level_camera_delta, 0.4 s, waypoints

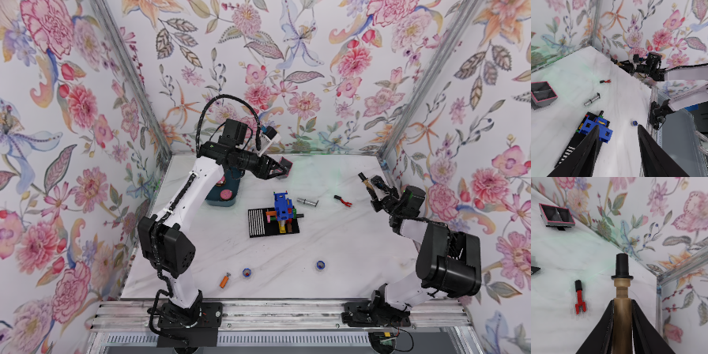R 436 736 546, -24 34 91, 82 -43 38, 22. L 48 547 482, 87 48 15, 38 -43 -82, 51. Camera 882, 1 77 63, 100 -1 0

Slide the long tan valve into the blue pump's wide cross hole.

R457459509523479484478 L553496489487511496501
